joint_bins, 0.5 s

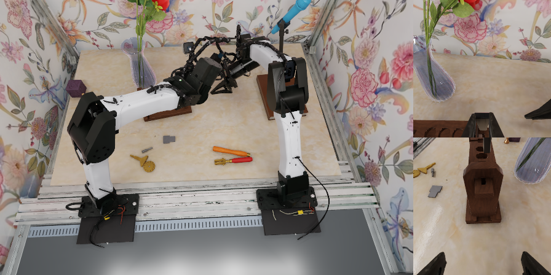R joints 10 135 112 -64 -60 -85, 432 -69 116, -13 85 -51, 99 15 -1, 77. L joints -51 110 87 -18 -57 -32, 411 20 224, 91 21 -34, 20 -98 -7, 15. Camera -191 -34 829, 47 -1 -88, -4 -100 -1

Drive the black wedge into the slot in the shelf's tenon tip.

128 128 128 128 128 128 212 129 127 113 145 133 134 0
